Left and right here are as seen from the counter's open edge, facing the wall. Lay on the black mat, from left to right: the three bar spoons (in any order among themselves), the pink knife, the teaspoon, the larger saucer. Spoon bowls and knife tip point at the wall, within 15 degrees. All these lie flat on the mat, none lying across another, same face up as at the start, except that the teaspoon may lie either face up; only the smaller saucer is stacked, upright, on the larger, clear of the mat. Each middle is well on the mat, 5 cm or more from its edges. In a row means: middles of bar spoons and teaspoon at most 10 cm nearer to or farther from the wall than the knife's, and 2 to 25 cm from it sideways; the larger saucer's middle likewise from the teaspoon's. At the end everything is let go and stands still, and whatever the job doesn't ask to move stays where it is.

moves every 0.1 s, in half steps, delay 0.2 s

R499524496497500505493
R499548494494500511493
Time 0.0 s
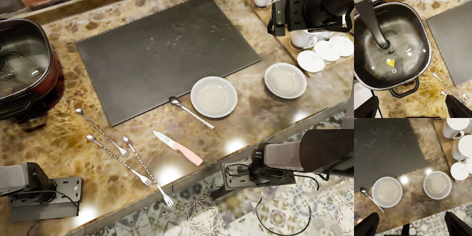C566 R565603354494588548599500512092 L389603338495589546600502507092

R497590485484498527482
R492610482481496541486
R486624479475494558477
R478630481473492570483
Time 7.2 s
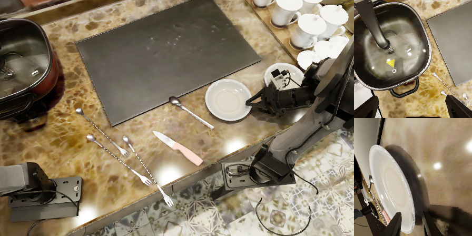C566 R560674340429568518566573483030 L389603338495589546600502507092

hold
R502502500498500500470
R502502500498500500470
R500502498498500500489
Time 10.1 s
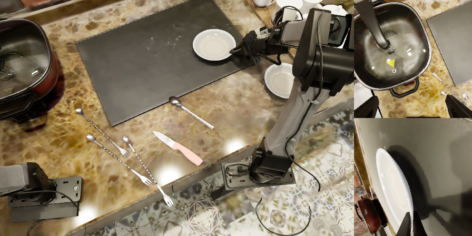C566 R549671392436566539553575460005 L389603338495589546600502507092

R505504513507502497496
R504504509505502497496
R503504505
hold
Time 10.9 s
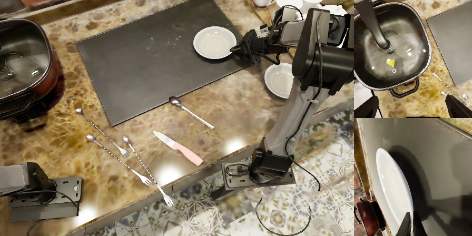C566 R550671394438566543554575462005 L389603338495589546600502507092

R499502494
R499502496
R499502496
R499502496
R499502496
R499502496
R499502496
R499502496
R499502496
R499502496
R499502496
R501502496498500500523
R499502496498500500523
R498500498500500502518
R497492503
R497490503
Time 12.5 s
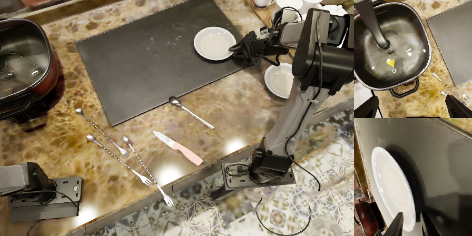C566 R550672394439567542554574461026 L389603338495589546600502507092

R497490503
R514476493
R530464482
R562442458502500502500
R591420440
R612414420509502498500
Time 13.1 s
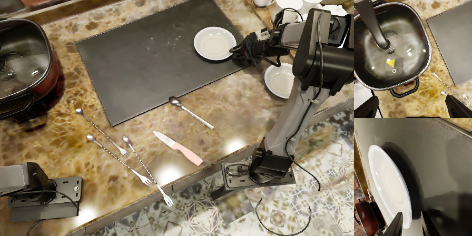C566 R552673391439568540553573458027 L389603338495589546600502507092

R614422408511500498500
R613446396508500500500
R609468386504498501500
R605478384502498500500
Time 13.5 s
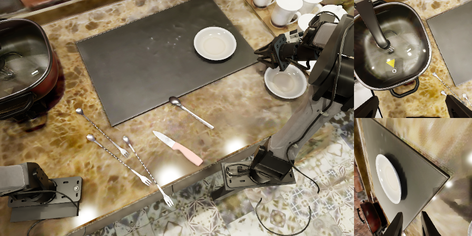C566 R573663382443568546551573455027 L389603338495589546600502507092

R603478385504498501500
R603474391506496499500
R610474397507496497500
R605484402504496499500
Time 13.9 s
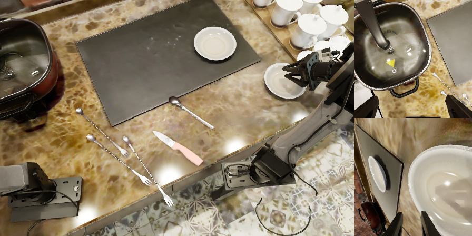C566 R593662364447569549548572450027 L389603338495589546600502507092

R595496402500494500500
R558514429500490502500
R526524455500490502500
R499518477499488504500
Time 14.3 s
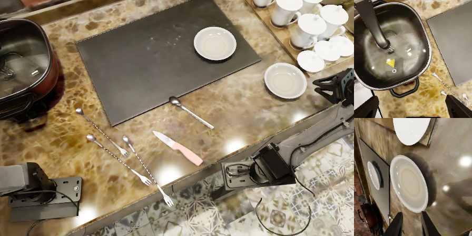C566 R614661350451569554547573450027 L389603338495589546600502507092

R490506488499490504500
R492500490499494504500
R494496490497494503500
R494496490497496505500
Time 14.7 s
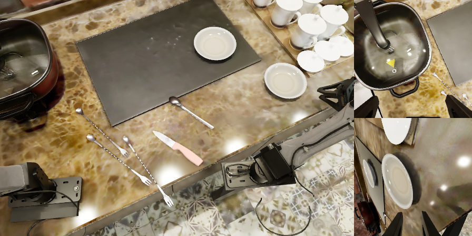C566 R616665346450569553548573451027 L389603338495589546600502507092

R494496490497496505500
R495496493
R498496498
R500496498
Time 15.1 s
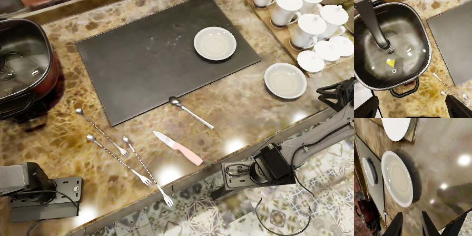C566 R615665346449568552548573451027 L389603338495589546600502507092

hold
hold
hold
hold
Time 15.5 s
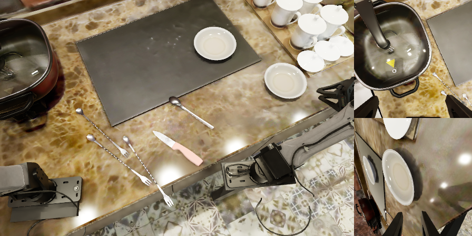C566 R615664345447568551548573452027 L389603338495589546600502507092

hold
R500506502
R497512503
R490526510
R484536517
R474548527
R461554539
R464546541
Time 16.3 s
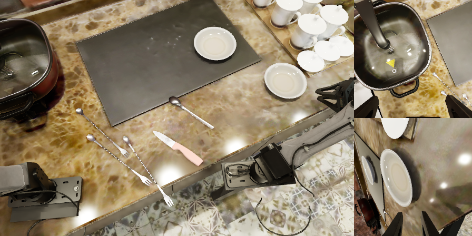C566 R614666346447568550549573452027 L389603338495589546600502507092

R473538539502506498500
R487526532504508499500
R491520525506508499500
R494512519506506499500
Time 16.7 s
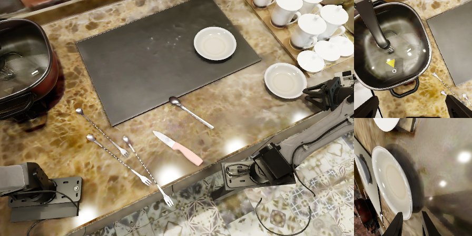C566 R609672350446569548550572452027 L389603338495589546600502507092

R492508517506506501500
R493504515505504503500
R491504512505504503500
R489502512505504503500
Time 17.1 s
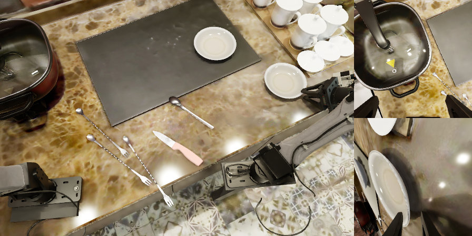C566 R609674351448570549550571451027 L389603338495589546600502507092

R489502512505504503500
R492502510505504503500
R496498509
R501498506
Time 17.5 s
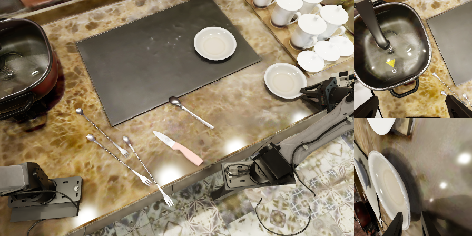C566 R608675352448569550549572451027 L389603338495589546600502507092

hold
hold
hold
hold
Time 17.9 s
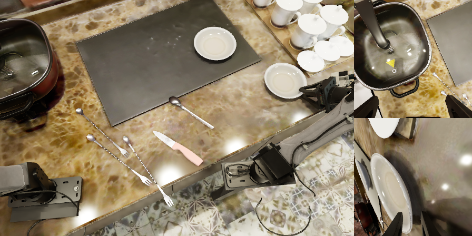C566 R608675353448568552548573451027 L389603338495589546600502507092

R500498498498498500474
R500498498498498500474
R500498498498498500489
R503502495495498497500
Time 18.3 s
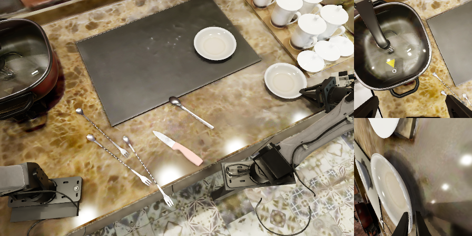C566 R607675353448568552548573451012 L389603338495589546600502507092

R503502495
R503502495
R503478495
R503454495
R489414504
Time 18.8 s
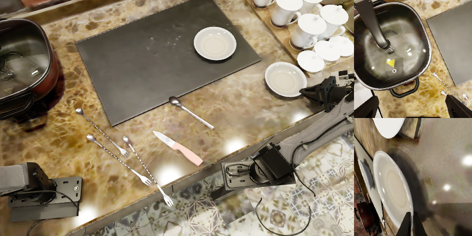C566 R607674353447567553547575453005 L389603338495589546600502507092

R475374513
R433378543504502501497
R397396570507504504497
R367436584508506510497
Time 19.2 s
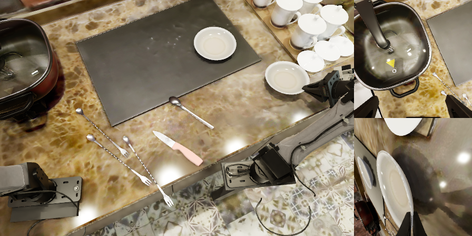C566 R606666354449571548551570450005 L389603338495589546600502507092

R357470592507508514497
R370482601512512513497
R382480611516514510497
R386472619521516509497
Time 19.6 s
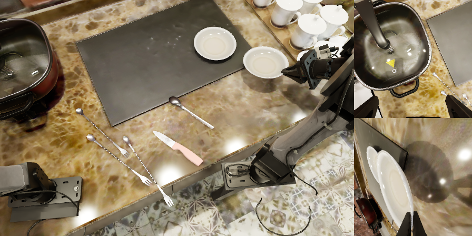C566 R583659364446573543553569450005 L389603338495589546600502507092

R388466621523516507497
R399466617523516505497
R408466611523514505497
R430476597523514505497
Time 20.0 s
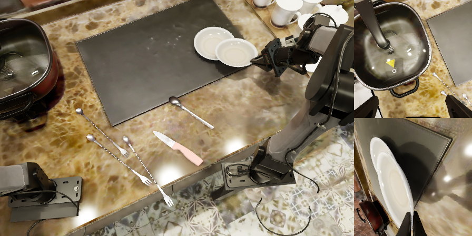C566 R561661376444572542551569448005 L389603338495589546600502507092

R444490590522512505497
R470502573520512504497
R487506561520508504497
R502492549522506503497
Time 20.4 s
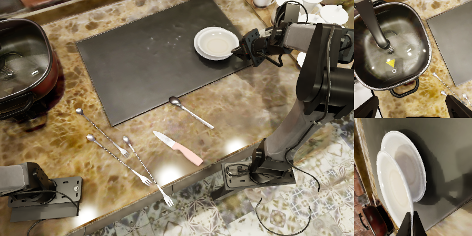C566 R547662385446571544549570448005 L389603338495589546600502507092

R503484542522504503497
R501482533520502502497
R500482531518500504497
R498484526518498504497
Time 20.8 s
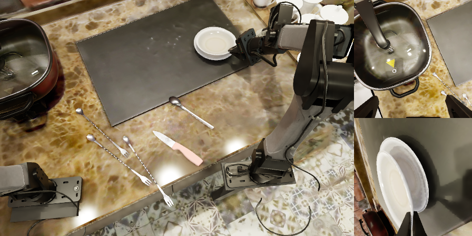C566 R547664389448571547547570447005 L389603338495589546600502507092

R498484526518498504497
R497484524518498504497
R498484520514498503497
R497486516511498504497
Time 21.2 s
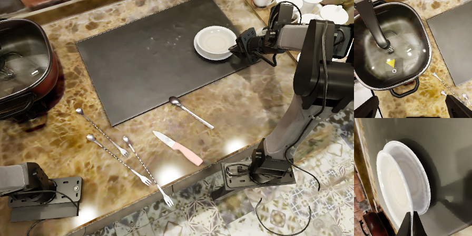C566 R547664390448570549547571448005 L389603338495589546600502507092

R497488512507498504497
R498492508505498503497
R500496502
hold
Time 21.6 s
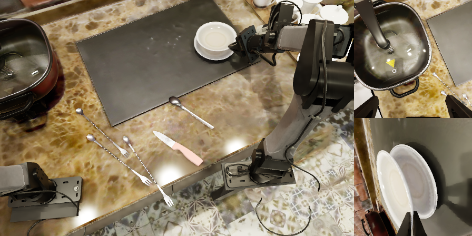C566 R547663392447567552547574452005 L389603338495589546600502507092

hold
hold
hold
R502510500
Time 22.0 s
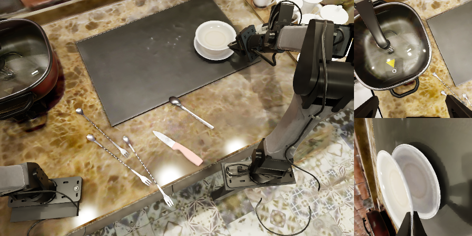C566 R546662392446566552546575453004 L389603338495589546600502507092

R504520501
R504530501
R502536498
R504528501
R503518503
R503506505
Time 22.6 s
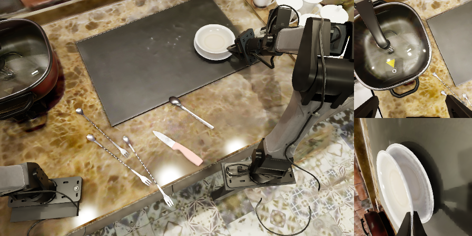C566 R546667392446567551546574452004 L389603338495589546600502507092

R503502505
R503502503
R504504501
R502504498500500498519
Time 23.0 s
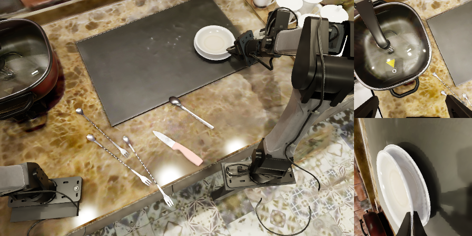C566 R546668392446566552546575453004 L389603338495589546600502507092

R502504498500500498519
R502504498500500498515
R503508495
R503506495
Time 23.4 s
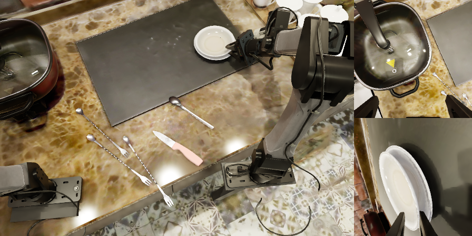C566 R546667393446565553546576454022 L389603338495589546600502507092

R505506497
R518490483
R531476470
R533454431503484488500
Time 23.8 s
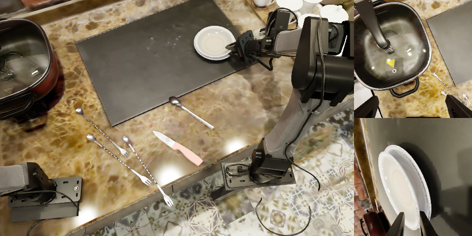C566 R546668393446565553546576454022 L389603338495589546600502507092

R526426399509468477500
R485428382518446465500
R449450374520430455500
R423488375517422450500
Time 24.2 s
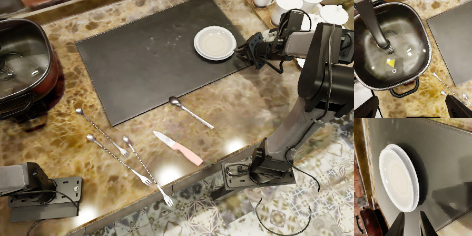C566 R553662385447567553553574459022 L389603338495589546600502507092

R413512381514420446500
R421516393517422442500
R433512404521424439500
R440508409524426438500
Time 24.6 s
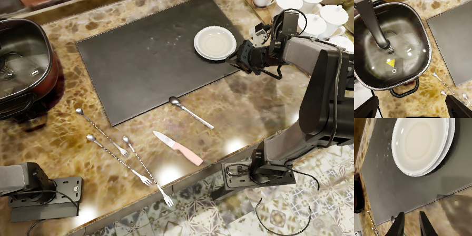C566 R541657370444572541577563493022 L389603338495589546600502507092

R444510410526426436500
R446512409526428436504
R449512407526430436504
R447512407526434436500
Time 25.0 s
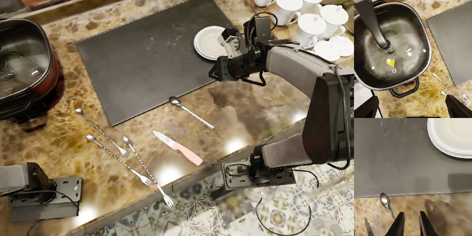C566 R528658359448579532585543530022 L389603338495589546600502507092

R447510407526438438500
R460510420522452447500
R475508435518468455500
R503502466513488468500
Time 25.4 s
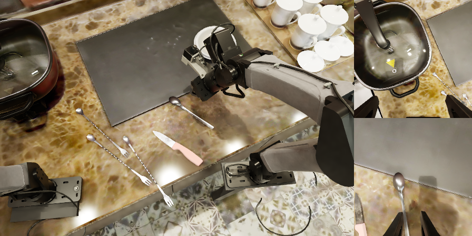C566 R512659342459588524569513571025 L389603338495589546600502507092

R517498485511498478500
R527494500507506485500
R524494501505506487500
R522492501504506489500
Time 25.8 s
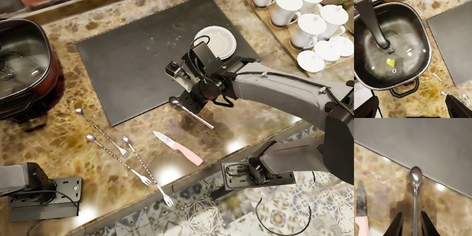C566 R507661336466591524560502580025 L389603338495589546600502507092

R521492498504504491500
R516490499504504493500
R510492500
R504494499
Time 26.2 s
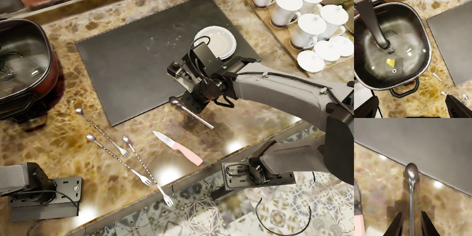C566 R509661336470592525562499579025 L389603338495589546600502507092

hold
R496496501
R494496501
R493494503
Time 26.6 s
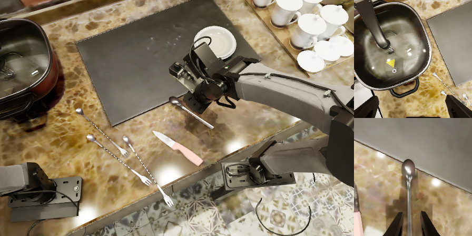C566 R511661335473593526562496578025 L389603338495589546600502507092

R493494503
R495494503
R495494503
R495496503
R495496503
R496498501
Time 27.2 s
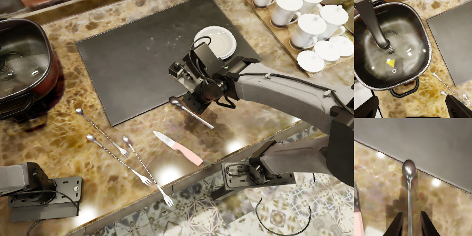C566 R511660335472592527562496578025 L389603338495589546600502507092

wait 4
R498526500493498494500
R497552497486498489500
R497578497480498481500
R497592497476498476500
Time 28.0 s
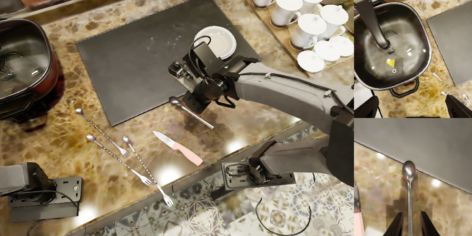C566 R511661336473593526562496578025 L389603338495589546600502507092

R498578500480498479500
R497560503485500484500
R499542504490500490500
R500536502491500492500
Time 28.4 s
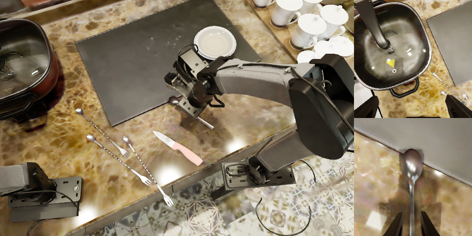C566 R511673335483598514561499579025 L389603338495589546600502507092

R502534498491500492500
R505532497491500492500
R505526495491500492500
R505520495493500494500
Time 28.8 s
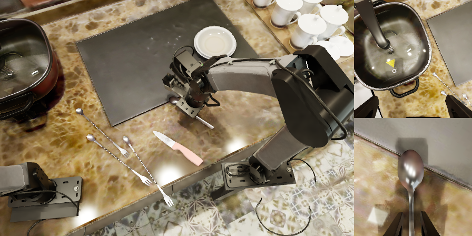C566 R510677335486598511561500579025 L389603338495589546600502507092

R505518495495500495500
R508518493495500495500
R508518493495500495500
R508518493495500495500
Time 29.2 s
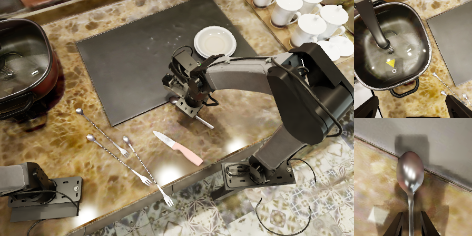C566 R510677336487599510561500579025 L389603338495589546600502507092

R508516493495500495500
R505512495
R505508495
R505508495
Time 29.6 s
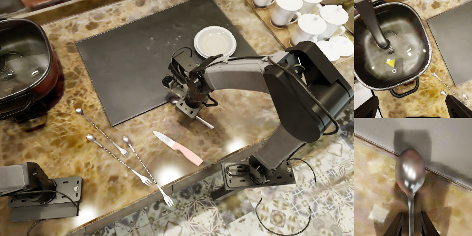C566 R510678335488599509561500579025 L389603338495589546600502507092

R505508495498500498475
R505508495498500498475
R504508493497500497490
R504508491496500499494
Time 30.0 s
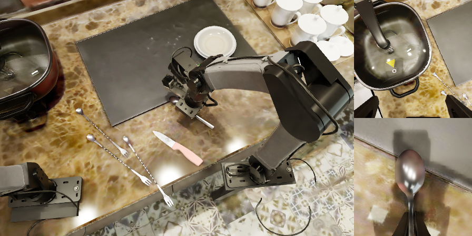C566 R510678336488599510562499579009 L389603338495589546600502507092

R504508493496500499494
R504508491497498497494
R504482491
R504458493
R499416514496504499494
R494378536498508500494
R488388583500518502494
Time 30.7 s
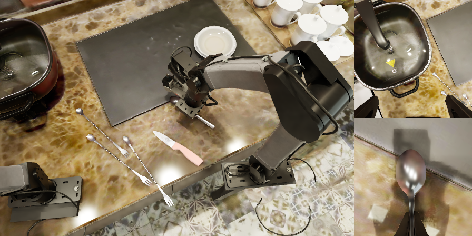C566 R510677336490599509561499579007 L389603338495589546600502507092

R492420613498528500494
R500470631493538496494
R500502631487542493494
R495502634491544496494
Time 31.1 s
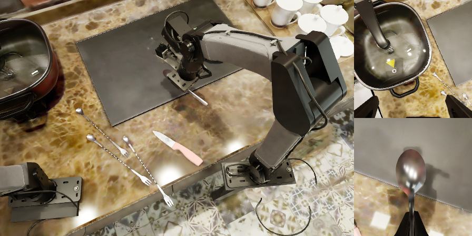C566 R504661353487598514568499573007 L389603338495589546600502507092

R491492643495544497494
R491498635497540497494
R498510622495534497494
R510540576493524494494
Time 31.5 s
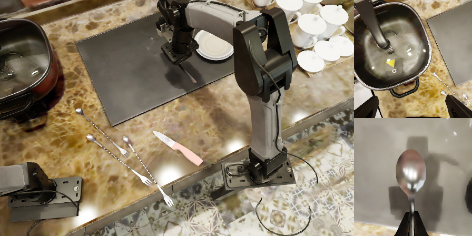C566 R499664378490599514582501557007 L389603338495589546600502507092

R520558541491516492494
R525558509491508492494
R517544506497506495494
R514524509
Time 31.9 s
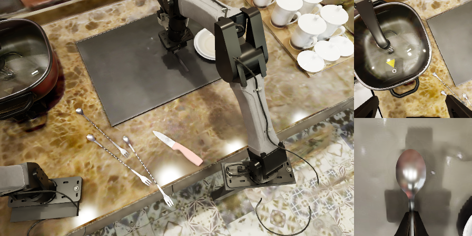C566 R497672392492599512588502548007 L389603338495589546600502507092

R514518509
R517512508
R517508508
R517506506
